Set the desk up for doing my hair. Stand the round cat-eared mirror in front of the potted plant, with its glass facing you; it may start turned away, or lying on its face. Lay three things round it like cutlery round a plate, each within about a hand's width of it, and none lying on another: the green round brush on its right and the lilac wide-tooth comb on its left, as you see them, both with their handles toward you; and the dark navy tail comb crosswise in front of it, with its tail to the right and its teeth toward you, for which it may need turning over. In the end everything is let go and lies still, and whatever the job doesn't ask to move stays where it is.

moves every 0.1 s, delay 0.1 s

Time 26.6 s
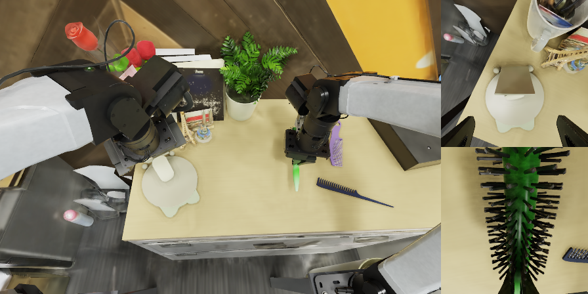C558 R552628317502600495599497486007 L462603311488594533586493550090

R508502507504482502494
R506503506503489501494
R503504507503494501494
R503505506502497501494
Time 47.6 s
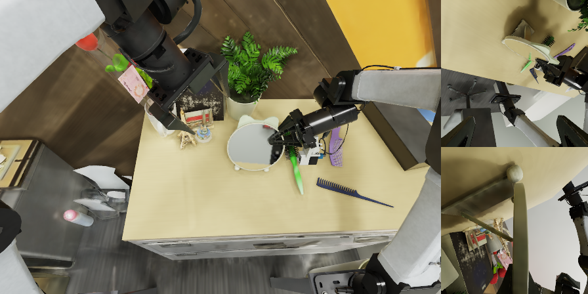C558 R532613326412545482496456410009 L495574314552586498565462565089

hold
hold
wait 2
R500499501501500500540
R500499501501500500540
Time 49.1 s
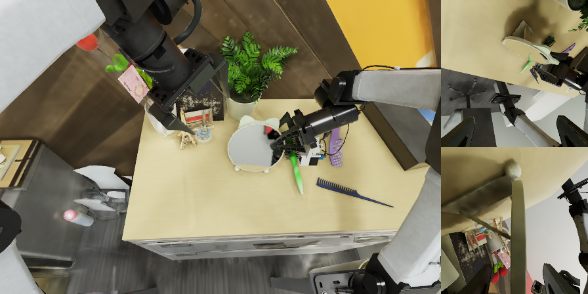C558 R533612325412543482495453412056 L495574314552586498565462566089

R536492504507497492500
R540501495509494486500
R540508488510492481500
R527506489509492484500
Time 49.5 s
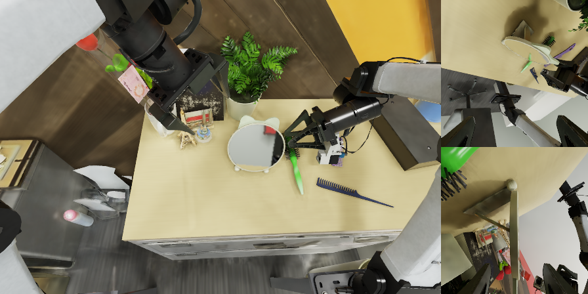C558 R544611325416551483490454412056 L495574314552586498565462566089

R526505483508493482500
R529508477506493480500
R535512474506494476500
R538514476506495474500
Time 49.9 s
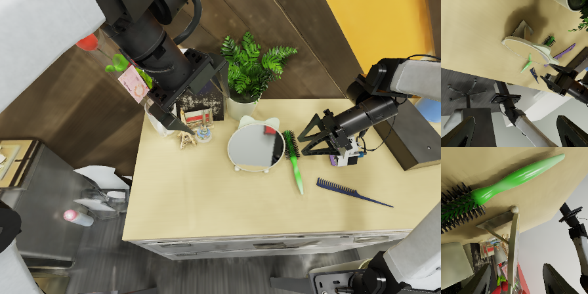C558 R552612321427566483487462408056 L495574314552586498565462566089

R538515476505496473500
R539516476504497472500
R540515476503498472500
R541514477503500472500
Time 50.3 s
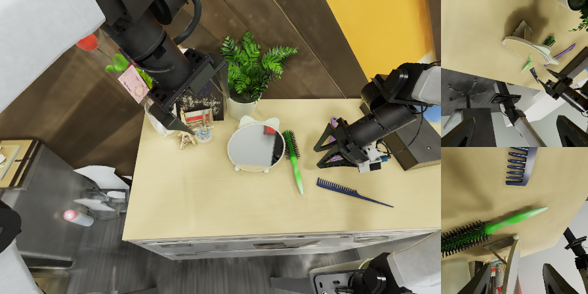C558 R563616314446583487482473405056 L495574314552586498565462566089

R541513479503501472500
R540512480503502473500
R530508485501502479500
R527506486501503481500
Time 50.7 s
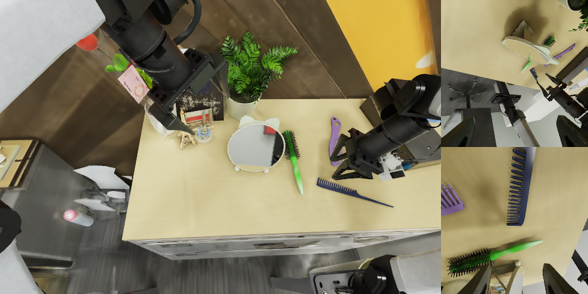C558 R573620309467594492475484404056 L495574314552586498565462566089

R526506488502503482500
R525505487502503483500
R521504489501502486500
R519503490500502488500
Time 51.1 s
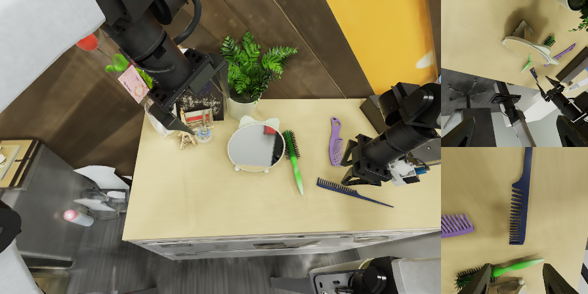C558 R580621306482598496471491405056 L495574314552586498565462566089

R516503491500502489500
R515502492501502490500
R515502492501502490500
R514502492501502490500
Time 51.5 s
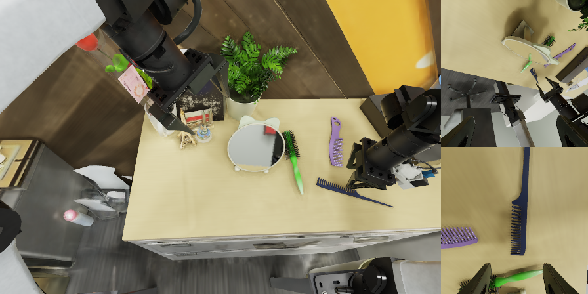C558 R583622305490599498468495405056 L495574314552586498565462566089

R514502492500502491500
R511501494500501493500
R509501495500501494500
R506501496500500495500
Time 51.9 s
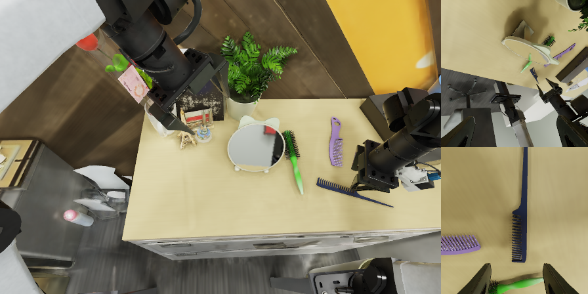C558 R586622304495600499467498406056 L495574314552586498565462566089

R505501496499500496500
R504500496499500497500
R504500496499500497500
R503501496
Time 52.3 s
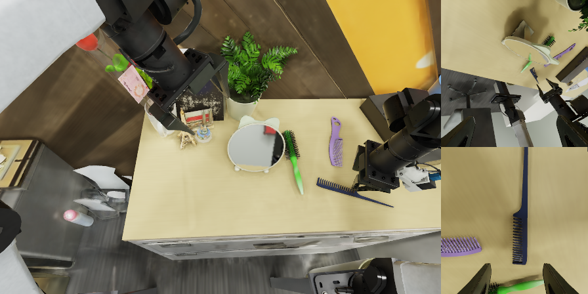C558 R587622304497600499466499406056 L495574314552586498565462566089

R502500497
hold
hold
hold
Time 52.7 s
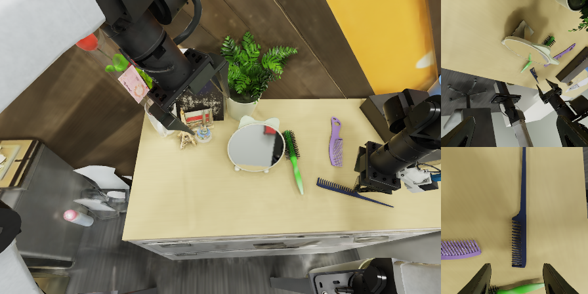C558 R587622303499600499466499406056 L495574314552586498565462566089

hold
R501512498
R503521497
R504524495499501501500
R503522496
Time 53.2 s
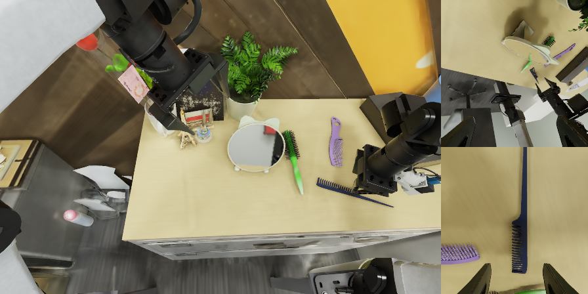C558 R588626303500600501465500406056 L495574314552586498565462566089

R501521497
R500520496
R500518496
R500515497
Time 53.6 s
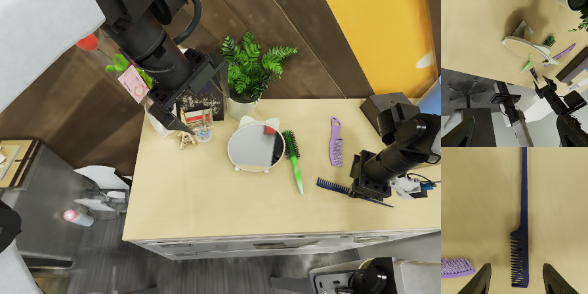C558 R589631302500600501464501407056 L495574314552586498565462566089

R500513497
R500513498
R500513498
R500514497
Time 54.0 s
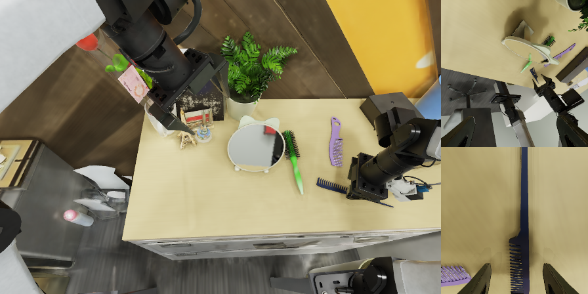C558 R589634302500600501464501407056 L495574314552586498565462566089

R500511497
R500509497
R500507498
R500506498
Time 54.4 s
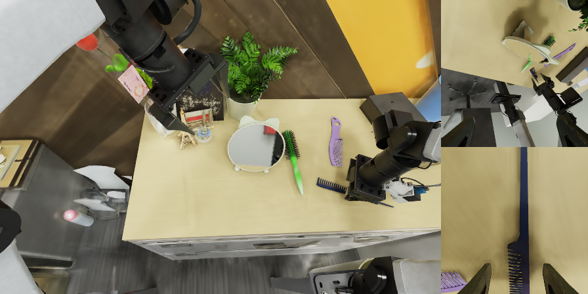C558 R589635302500600501464501407056 L495574314552586498565462566089

R500506498
R500506498
R499505499
R499502499
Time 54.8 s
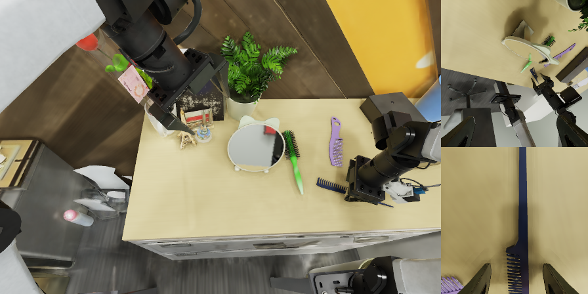C558 R589636302499600499464499407056 L495574314552586498565462566089

hold
hold
hold
R499502500500500500491
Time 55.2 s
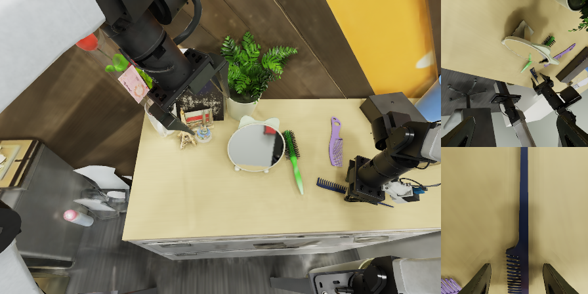C558 R589637302499600499465499406056 L495574314552586498565462566089

R499502500500500500491
R499502499500500500460
R498502498499500500460
R498501498499500501473
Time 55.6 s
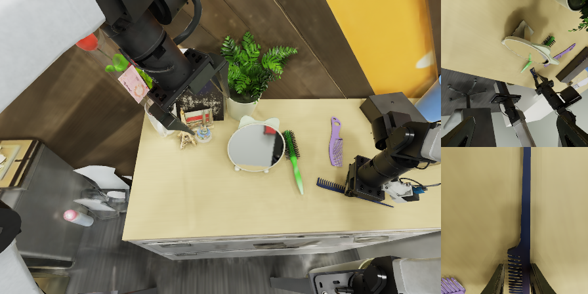C558 R589637302499600500465500406025 L495574314552586498565462566089

R499501498499500500480
R499501498499500500479
R499501498499500500479
R499501498
R499501498
R500501498
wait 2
R500492500
R500484500
R496471509506499500490
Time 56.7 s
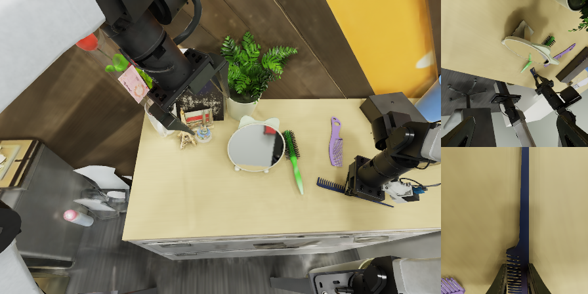C558 R589637301499600498465497406022 L495574314552586498565462566089

R494459525515497498490
R494456534519496498490
R488457539523494498490
R482462540526493499490
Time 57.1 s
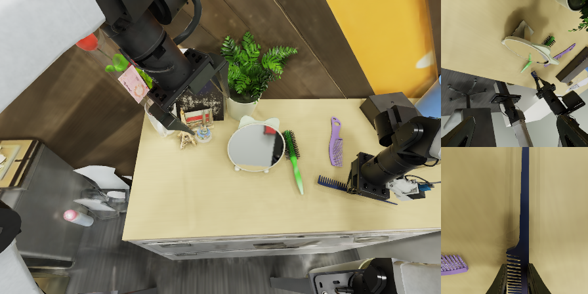C558 R587630302500600503468502405022 L495574314552586498565462566089

R476462541529492500490
R473464537529491501490
R470468528526491503490
R468469525525491504490
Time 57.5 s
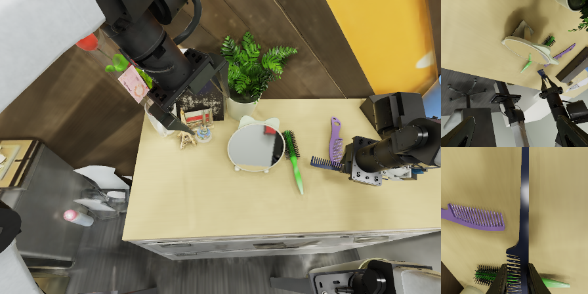C558 R580622313500595530478529407022 L495574314552586498565462566089

R467467523525491505490
R466466521525490505490
R465464517524490506490
R464463514524489507490
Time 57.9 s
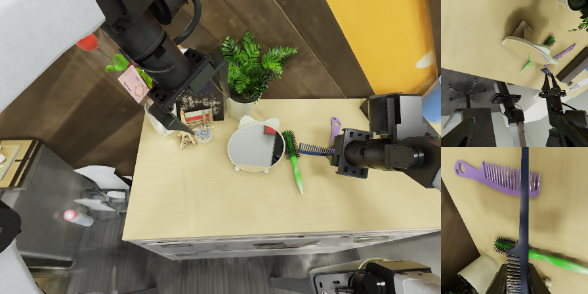C558 R570615321493584553486552416022 L495574314552586498565462566089

R463460511524489508490
R462459508524489509490
R462457504524489509490
R463456500523488510490
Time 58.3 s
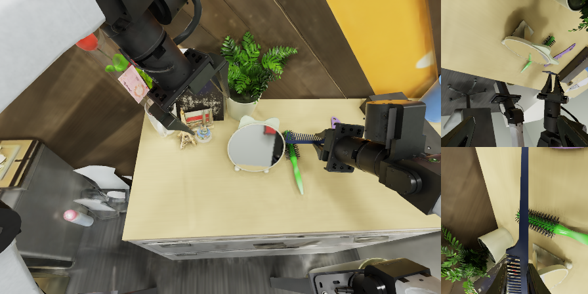C558 R558606324480568571491571430022 L495574314552586498565462566089

R475466499516492507490
R475465496516491508490
R471461495518490509490
R476465495515492508490
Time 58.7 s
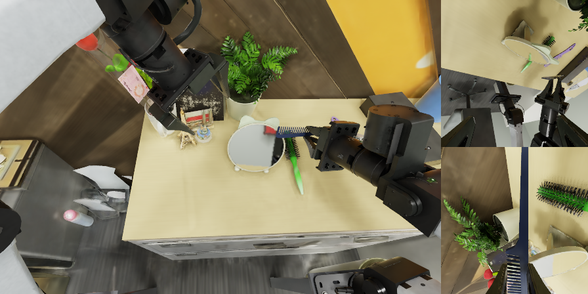C558 R550598324469553579492582443022 L495574314552586498565462566089

R476463491516491509490 L505499497500504497495
R474460488518490510490 L509497494500509494495
R478463489515491508490 L509498494501509494500
R479462486515491509490 L512497493501513491494
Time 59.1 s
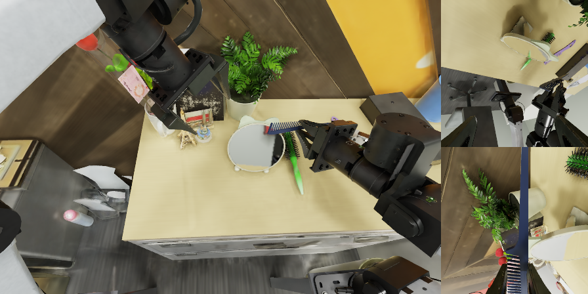C558 R543590322459537583490589455022 L496574314554584496566461564085

R477460483517489510490 L515496491502516489494
R480464485515491509490 L514495492502514490500
R481463481515490510490 L515495492502515488494
R480460477517489511490 L517495491503517486494
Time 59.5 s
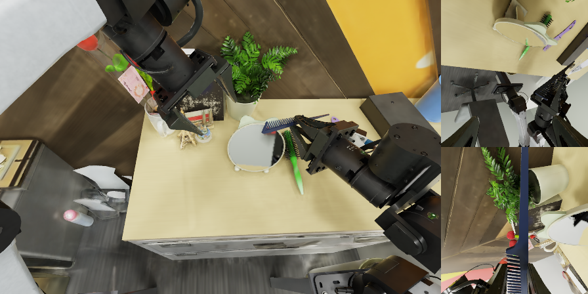C558 R537583319450522584485593467022 L499572311560579490569454556078

R484463480514490510490 L515497493502515488500
R484463477514490510490 L515496492503515487494
R484462472516489512490 L516495491503516486494
R487465475514490510490 L514497493502514488500
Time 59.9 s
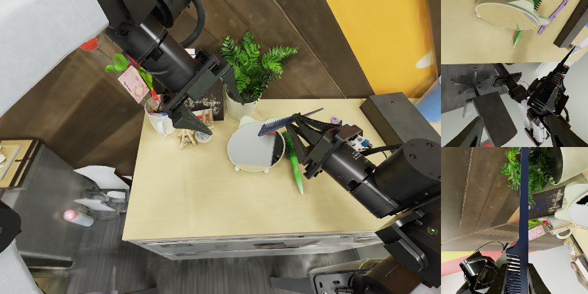C558 R532575313441505581479595479022 L502570308568572483570444545071

R490466474513490510490 L515495492503515486493
R490465472514490511490 L516495492503516484493
R492469476512491509490 L513498494502513487500
R495479485507494505490 L514497494503514485500
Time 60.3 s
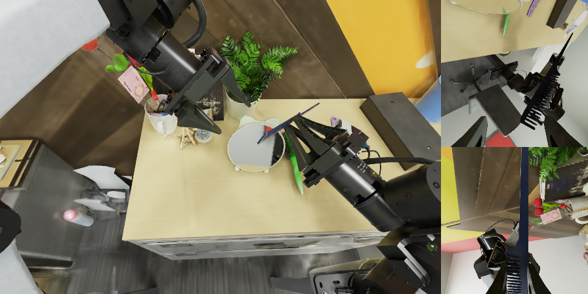C558 R528567306435489575471595489022 L505566306574563477567434534063

R498484491505496503490 L515497494503515483500
R498484491505497503490 L516494493504516480500
R498484491505497503490 L516494493504516479500
R499484492505497503490 L513499496503513485500
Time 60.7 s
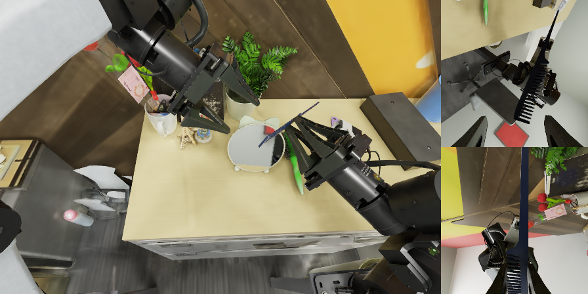C558 R528566304434486573469595490022 L508562303580552470559422523063

R499487495504498502490 L512499497503511485500
R499490496503498502490 L511499498503510486500
R500492498 L510497497503510486500
R500494498 L509499498502508488500
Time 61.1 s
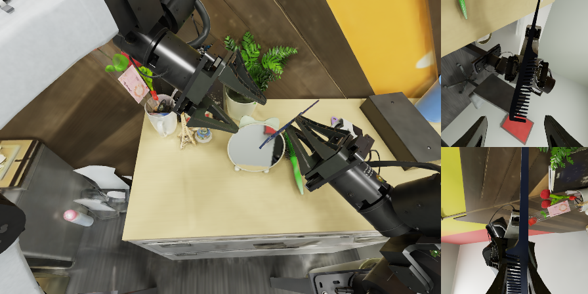C558 R527564303432484572468594492022 L510559301583542464549414514063

R500495499 L509500499501507488500
R500496500 L509499499501507488500
R500496501 L508498498501508488500
R501496501 L507500499501507490500
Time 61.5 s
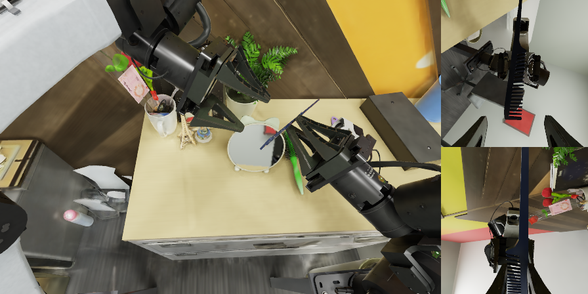C558 R527563303432482571468594492022 L511557300585534460541409509063

R501495500 L507502502502505492500
R501496500 L507500503502503494500
R501496501 L506500503501502495500
R501497501 L506501503501502496500
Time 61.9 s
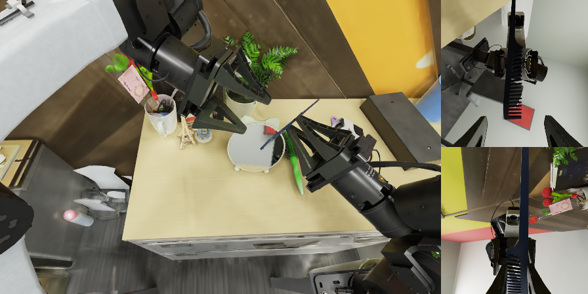C558 R527563303432482571467594492022 L512557299585530457536407508063

R500497500 L505501502500502497500
R500498500 L504503502
L503502502
L502499501
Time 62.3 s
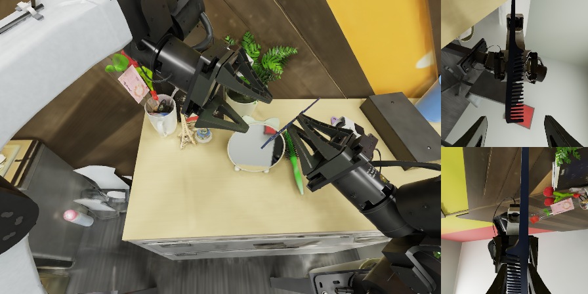C558 R527562303432481571467594493022 L513557300586528456534406507063

L501498501
hold
hold
hold
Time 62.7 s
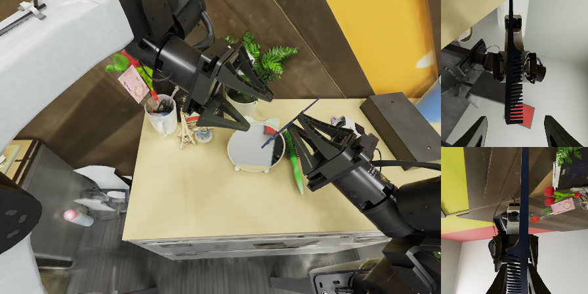C558 R527562302432481571467594493022 L513557300586527456533406507063

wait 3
L503502498
L507503497
L511506493
L512508488497499503500
L512505484497499503500
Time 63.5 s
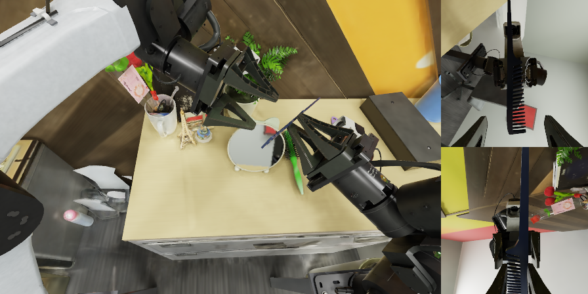C558 R527562302432481571467594493022 L516559302586527457531405504063

L509498482497498503500
L505495484497498503500
L503496486496498504500
L503499488497498504500
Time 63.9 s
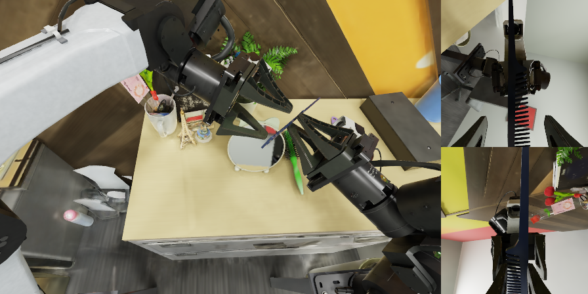C558 R527562302432481571467594493022 L521560299586526457531405505063

L504500489499499503500
L504499488
L504498489
L503498488
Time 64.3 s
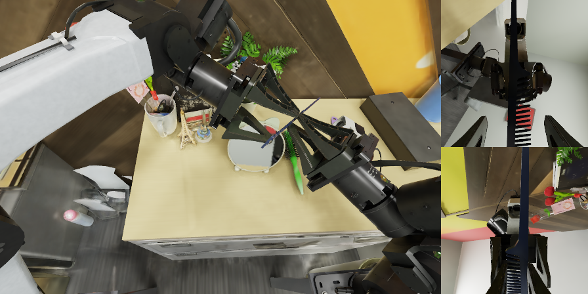C558 R527562302432481571467594493022 L523562298586526456532405506063

L501497489
L498496491
L497495493
L497496493
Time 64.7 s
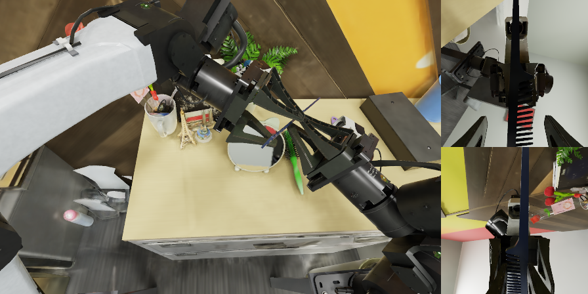C558 R527562302432481571467594493022 L524562297586526456533406507063

L497496493
L497495493
L498495494
L499497496
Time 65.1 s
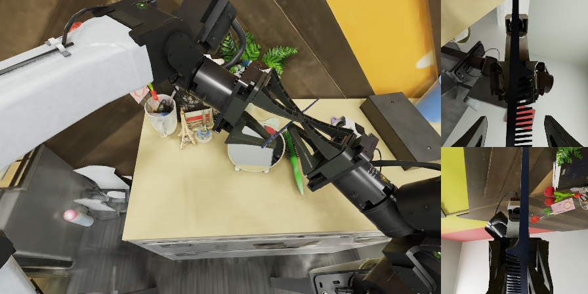C558 R527562302432481571467594493022 L524561296586527457533406506063

hold
L500503501
L500502501
hold
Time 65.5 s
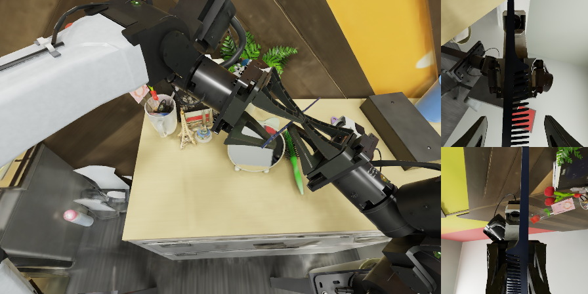C558 R527562302432481571467594493022 L524561295586528457534406506063

hold
L500501501499500500460
L500501500499500500460
L500501500499500500460
L500501500499500500475
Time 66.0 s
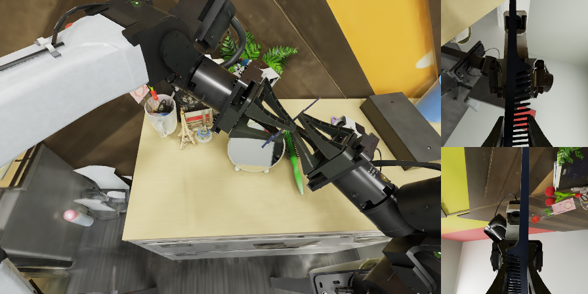C558 R527561302432481571466594493022 L524561295586528457534406506026

L500501500499500500476
L500501500499500500476
L500501500500500500476
hold
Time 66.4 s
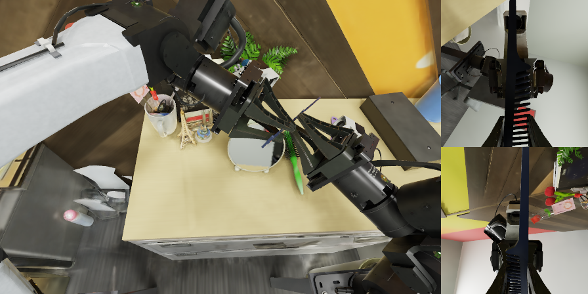C558 R527562303432481571466594493022 L524561295586528457534406506025

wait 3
R500501500500500500534
R500500500500500500534
R500500500500500500523
hold
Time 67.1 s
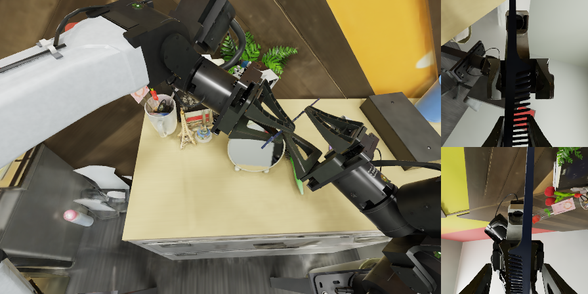C558 R527562303432481571467594493054 L524561295586528457534406507025

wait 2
R505501495
R510502490
R516503486500501499500
R520502484501502498500
